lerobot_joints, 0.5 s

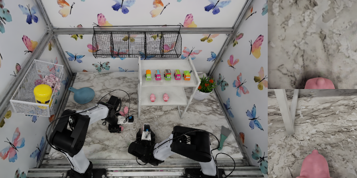R joints 75 118 45 18 66 54, 240 -8 24, 93 -3 -35, -3 -100 -2, 55. L joints -24 98 54 -38 15 64, 263 149 26, 2 -29 -96, -100 -4 -1, 55. Camera -126 68 872, 63 -1 -77, -1 -100 1
{"right_j1.pos": 75.4, "right_j2.pos": 117.6, "right_j3.pos": 44.8, "right_j4.pos": 17.9, "right_j5.pos": 65.7, "right_j6.pos": 53.6, "right_grip.pos": 62, "left_j1.pos": -23.7, "left_j2.pos": 97.7, "left_j3.pos": 53.8, "left_j4.pos": -38.0, "left_j5.pos": 15.1, "left_j6.pos": 63.6, "left_grip.pos": 62}

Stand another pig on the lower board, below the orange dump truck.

{"right_j1.pos": 74.0, "right_j2.pos": 119.6, "right_j3.pos": 44.6, "right_j4.pos": 21.7, "right_j5.pos": 64.7, "right_j6.pos": 50.8, "right_grip.pos": 62, "left_j1.pos": -24.4, "left_j2.pos": 98.7, "left_j3.pos": 53.0, "left_j4.pos": -36.7, "left_j5.pos": 14.1, "left_j6.pos": 62.9, "left_grip.pos": 46}
